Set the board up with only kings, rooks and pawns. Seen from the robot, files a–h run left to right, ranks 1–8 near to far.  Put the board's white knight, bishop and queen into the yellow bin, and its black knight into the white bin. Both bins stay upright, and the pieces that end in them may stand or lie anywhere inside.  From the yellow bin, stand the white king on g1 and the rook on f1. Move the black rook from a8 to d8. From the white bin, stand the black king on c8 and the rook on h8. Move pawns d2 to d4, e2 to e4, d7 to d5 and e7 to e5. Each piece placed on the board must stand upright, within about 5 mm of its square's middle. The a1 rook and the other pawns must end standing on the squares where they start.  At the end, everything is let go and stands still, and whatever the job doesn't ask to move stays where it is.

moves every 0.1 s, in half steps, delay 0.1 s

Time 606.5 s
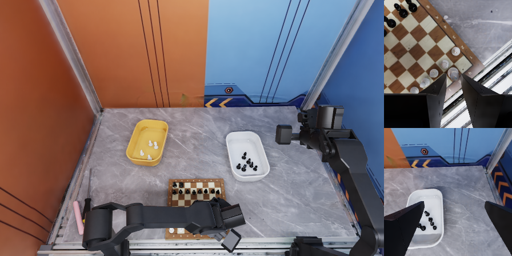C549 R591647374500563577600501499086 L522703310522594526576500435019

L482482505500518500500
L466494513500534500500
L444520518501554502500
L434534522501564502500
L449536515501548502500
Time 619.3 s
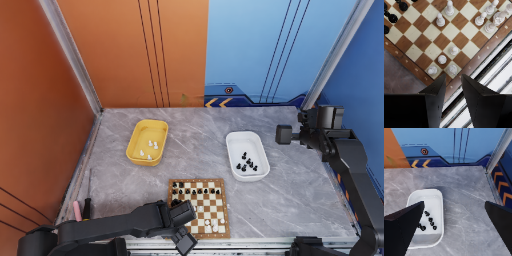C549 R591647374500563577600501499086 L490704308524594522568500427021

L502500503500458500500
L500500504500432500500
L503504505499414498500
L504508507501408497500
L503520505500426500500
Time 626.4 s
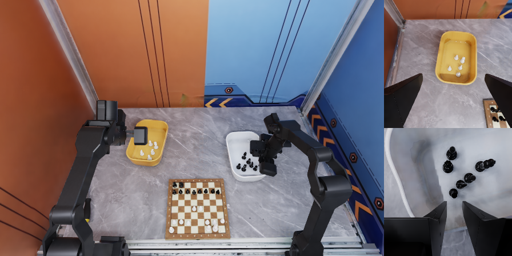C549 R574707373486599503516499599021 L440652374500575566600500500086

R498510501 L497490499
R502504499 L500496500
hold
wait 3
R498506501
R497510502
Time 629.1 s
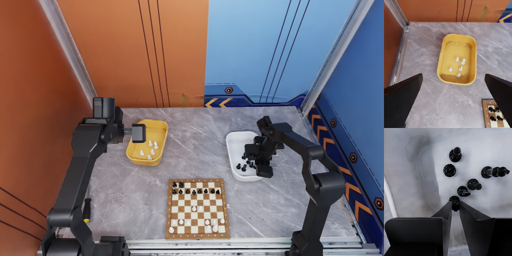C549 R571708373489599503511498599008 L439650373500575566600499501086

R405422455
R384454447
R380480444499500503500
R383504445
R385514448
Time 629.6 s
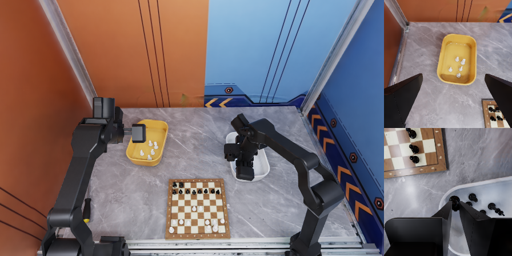C549 R545695362489599503510499599008 L439650373500575566600499501086

R407540459
R429560469
R464552486
R484532496
R497512502
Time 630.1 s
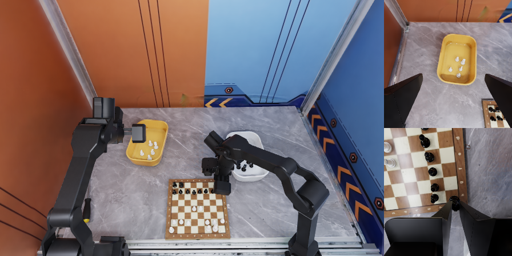C549 R528705354489599503511498599008 L439650373500575566600499501086

R497504499
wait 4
R500504500
R500510500
R501520497498500501500
R501526495
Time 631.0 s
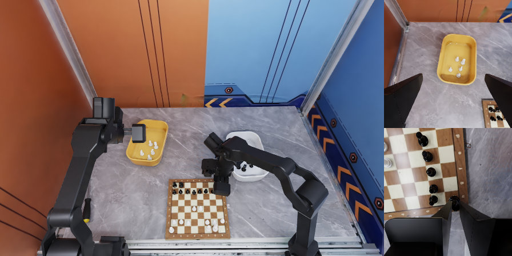C549 R528707354489599503511498599008 L439650373500575566600499501086

R500524496
R500520500
R500512500
R500506500
R500502500498500501512
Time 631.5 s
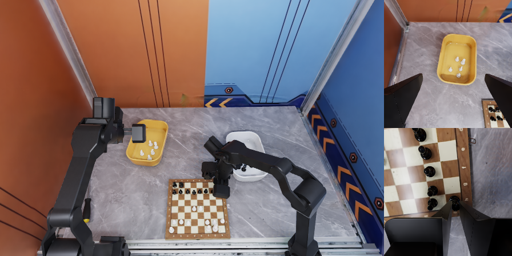C549 R528712353489599503511498599008 L439650373500575566600499501086

R502502499497500499512
R499500498500500500508
hold
hold
hold
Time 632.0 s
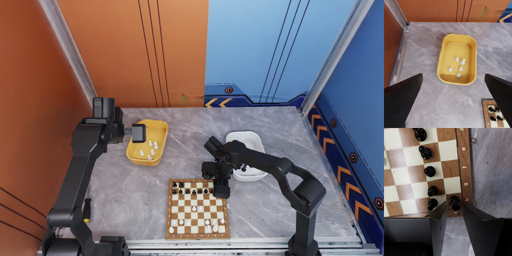C549 R528712353488599502511499599020 L439650373500575566600499501086

hold
R500486500
R500474500
R491470496
R486476492499500503500
R459486480500500507500
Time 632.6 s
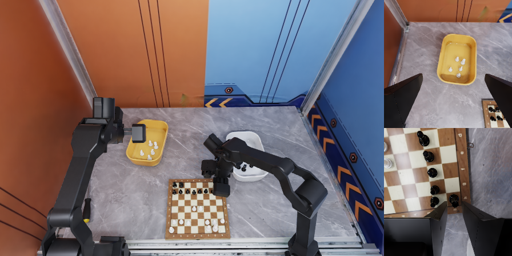C549 R527708353488599502511499599020 L439650373500575566600499501086

R436494470501500511500
R425498465502500512500
R427502466501500513500
R451504479501500509500
R472508488
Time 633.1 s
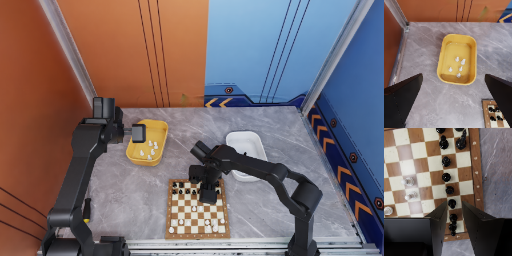C549 R512707346480598503511499599020 L439650373500575566600499501086

R491506496
hold
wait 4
R498506501
R497510502
R495518503
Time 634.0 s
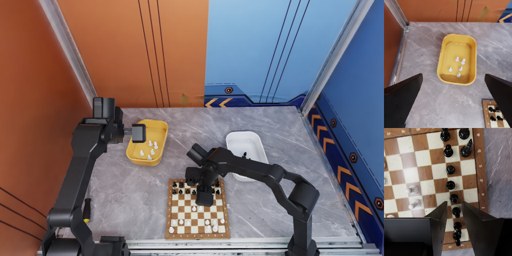C549 R510708345479598503511499599020 L439650374500575566600499501086

R493524504
R495522503
R498518501
R500510500
R501506502
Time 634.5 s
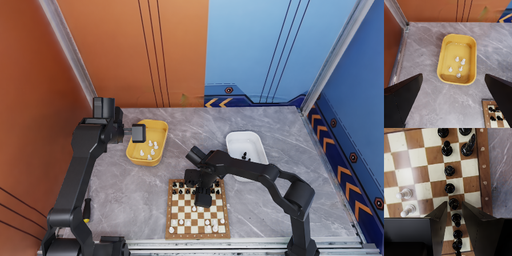C549 R509713345479598503511499599020 L439650374500575566600499501086

R500502500500500500486
R499500498500498500486
hold
hold
hold
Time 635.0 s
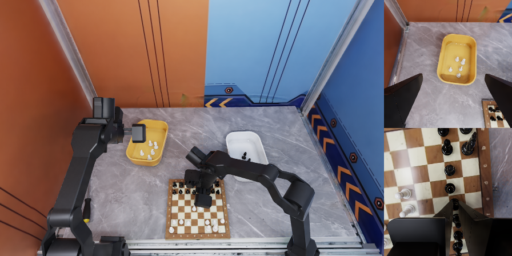C549 R509713345479598503511499599006 L439650374500575566600499501086

hold
R501502502500500500506
hold
R499498498500502500500
hold
R501492490498522501500
R502486483498540501500
R502482471498568501500
R501478462499588503500
R502484460497590502500
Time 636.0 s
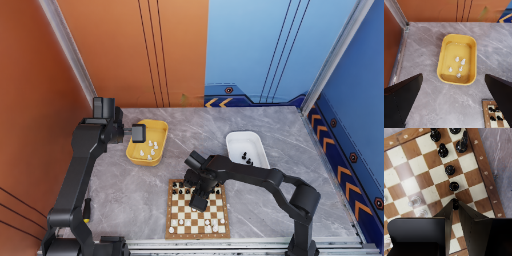C549 R509710341481598510543499590006 L439650374500575566600499501086

R501488462497586502500
R502494476498556501500
R501498486500530500500
R501498497500510500500
hold
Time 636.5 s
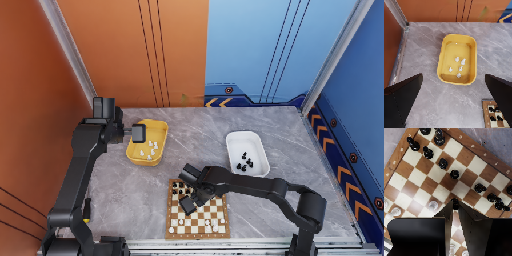C549 R509708334488598518582499557006 L439650374500575566600499501086

hold
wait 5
R499504498
R501510497
R499520498
R500526500
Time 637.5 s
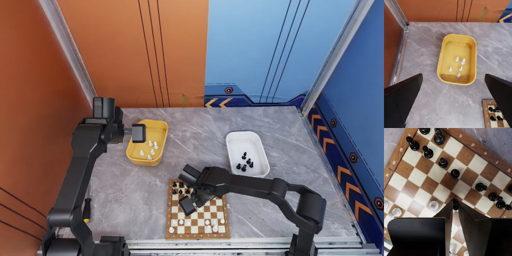C549 R508709334488598518583500556006 L439650374500575566600499501086

R501524502
R500518500
R502512499
R502508499
R501504502500500500515
